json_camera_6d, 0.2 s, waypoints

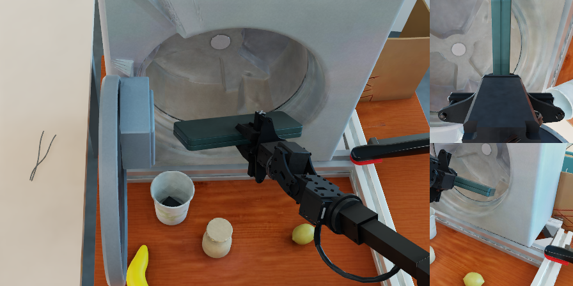R 45 -11 813, -43 -41 80, -9 90 42, 19. Camera 842, 9 -58 -81
{"arm": {"position": [0.045, -0.011, 0.813], "rotation": [0.897, -0.115, 0.427, -0.085, 0.903, 0.422], "gripper": 0.019}}

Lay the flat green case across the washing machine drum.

{"arm": {"position": [0.035, -0.030, 0.829], "rotation": [0.926, -0.112, 0.361, -0.109, 0.836, 0.538], "gripper": 0.004}}
